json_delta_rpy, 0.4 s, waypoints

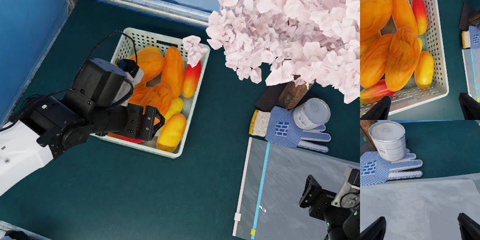R 371 -309 59, 81 1 -59, 1 -100 -1, 92. L 360 162 171, 46 -31 -83, -6 -94 33, 92. Camera 161 6 762, 35 11 -93, 31 -95 0

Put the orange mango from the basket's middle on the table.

{"left": {"position": {"x": 38.2, "y": 12.6, "z": -24.3}, "rotation": {"roll": 9.1, "pitch": -0.8, "yaw": -12.3}}}
